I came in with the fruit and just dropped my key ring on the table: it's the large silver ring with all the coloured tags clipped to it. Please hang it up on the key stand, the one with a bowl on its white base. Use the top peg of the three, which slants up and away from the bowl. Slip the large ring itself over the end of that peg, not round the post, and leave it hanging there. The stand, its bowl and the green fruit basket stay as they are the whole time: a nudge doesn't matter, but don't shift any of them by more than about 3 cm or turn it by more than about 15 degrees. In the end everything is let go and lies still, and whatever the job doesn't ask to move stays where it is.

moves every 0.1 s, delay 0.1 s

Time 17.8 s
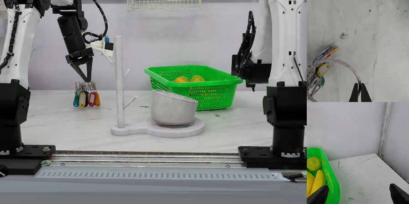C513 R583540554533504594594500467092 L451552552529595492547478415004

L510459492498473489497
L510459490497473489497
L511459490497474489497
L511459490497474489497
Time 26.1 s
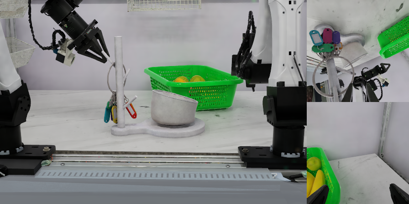C513 R583540554533504594594500467092 L469532517568573513522463590018

L495497501
L490493502
L481484504499501500514
L474475507500501500514
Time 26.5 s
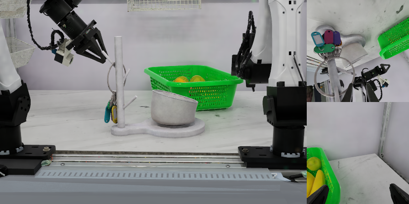C513 R583540554533504594594500467092 L466531517567573514520464591024

L469469507500503500527
L467471503498504500520
L471478499497505500524
L477482496496506499514
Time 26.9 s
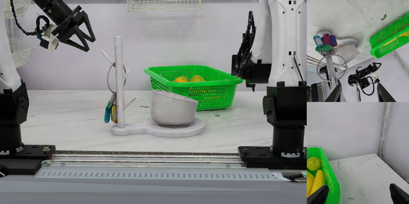C513 R583540554533504594594500467092 L455521523566573518518461590057

L489490492496506499508
L497495492496506499500
L501499492497505498500
L502499494497503498500
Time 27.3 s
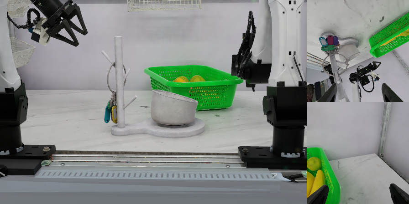C513 R583540554533504594594500467092 L452519522566573515521462590064

L502498497498502498500
L501498498
L501498499
hold
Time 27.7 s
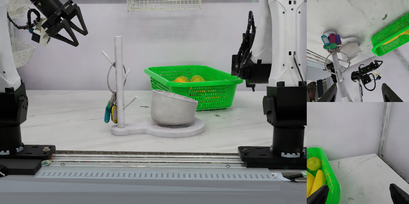C513 R583540554533504594594500467092 L452519521567573513522464590064

hold
hold
hold
hold
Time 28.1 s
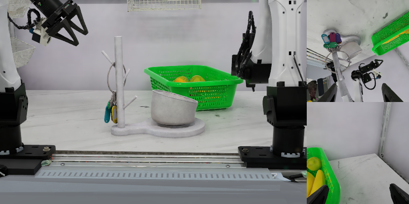C513 R583540554533504594594500467092 L452518521568572513522464590064

hold
hold
hold
hold
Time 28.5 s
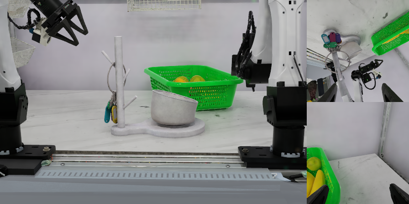C513 R583540554533504594594500467092 L452518521568572513522464590064

hold
hold
hold
hold
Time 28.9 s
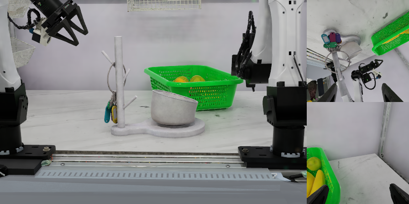C513 R583540554533504594594500467092 L452518521568572513522464590064

hold
hold
hold
hold
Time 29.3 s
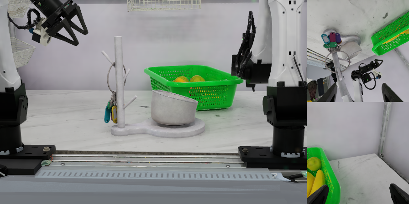C513 R583540554533504594594500467092 L452518521568572513522464590064

done
